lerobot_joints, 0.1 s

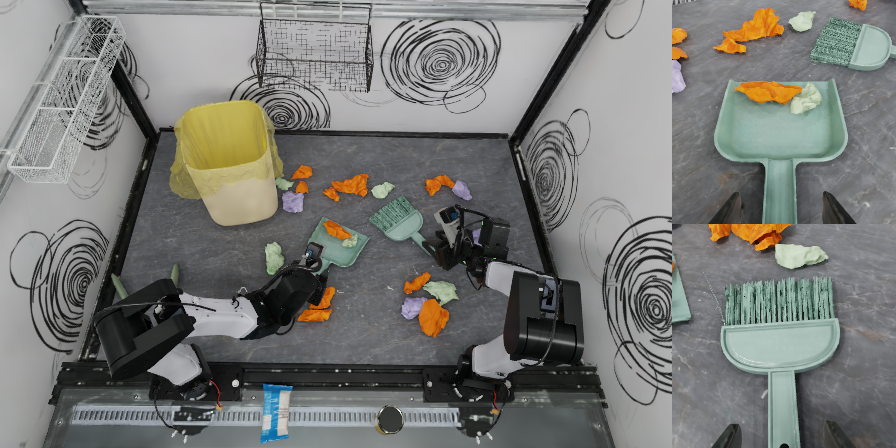R joints -9 87 30 10 -38 -28, 346 -258 56, 63 52 -57, 59 -80 -7, 44. L joints -58 86 26 26 -27 -15, 257 40 75, 78 -39 -49, -46 -89 -3, 43. Camera -156 12 986, 51 -2 -86, 0 -100 2
{"right_j1.pos": -9.5, "right_j2.pos": 87.4, "right_j3.pos": 30.3, "right_j4.pos": 10.3, "right_j5.pos": -38.0, "right_j6.pos": -28.3, "right_grip.pos": 47, "left_j1.pos": -57.6, "left_j2.pos": 85.9, "left_j3.pos": 26.0, "left_j4.pos": 26.1, "left_j5.pos": -27.3, "left_j6.pos": -14.9, "left_grip.pos": 46}

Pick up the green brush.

{"right_j1.pos": -9.4, "right_j2.pos": 86.2, "right_j3.pos": 30.7, "right_j4.pos": 11.1, "right_j5.pos": -39.5, "right_j6.pos": -29.4, "right_grip.pos": 47, "left_j1.pos": -57.5, "left_j2.pos": 85.8, "left_j3.pos": 26.2, "left_j4.pos": 26.6, "left_j5.pos": -27.4, "left_j6.pos": -15.4, "left_grip.pos": 47}
